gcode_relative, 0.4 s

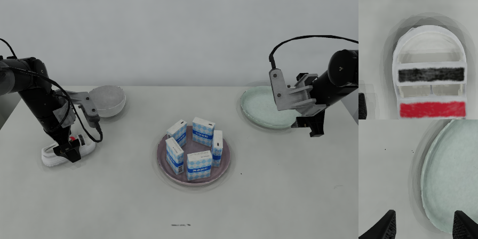R 469 -258 93, 43 3 -90, 90 5 43, 46. L 434 300 29, 5 -8 -100, -86 -50 0, 92. Camera 15 26 527, 71 0 -70, 0 -100 0

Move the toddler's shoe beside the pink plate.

T1 G91 G1 X0.0 Y0.0 Z0.0 A0.0 B0.0 C0.0 S45.7
T2 G91 G1 X-0.3 Y0.5 Z-0.4 A0.0 B0.2 C-0.1 S88.7
